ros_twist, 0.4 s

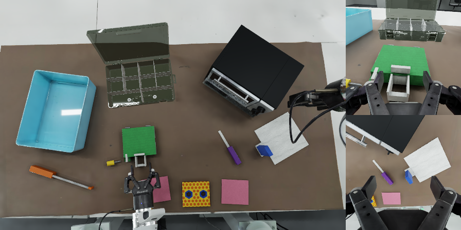R 561 -384 318, 0 3 -100, -9 -100 -3, 87. L 364 141 73, 93 13 -34, 15 -99 4, 70. Camera 458 19 877, 14 -1 -99, -1 -100 1

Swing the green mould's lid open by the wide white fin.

right_twist: {linear: {x: 0.000, y: 0.000, z: 0.000}, angular: {x: 0.00, y: 0.00, z: 0.00}}
right_gripper: {position: 0.087}
left_twist: {linear: {x: 0.001, y: -0.001, z: 0.000}, angular: {x: 0.02, y: -0.02, z: 0.00}}
left_gripper: {position: 0.070}
